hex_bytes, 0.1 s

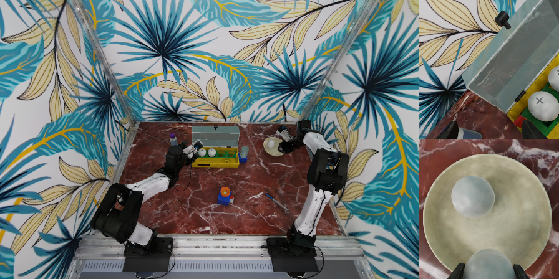R 433 826 593, -18 91 37, 89 -1 45, 44. L -86 715 524, 33 30 90, 66 61 -45, 58. Camera 889, 1 78 62, 100 -1 0

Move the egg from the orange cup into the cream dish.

7CD7FB85D8008008009097E77ED8487FE76075F5EC
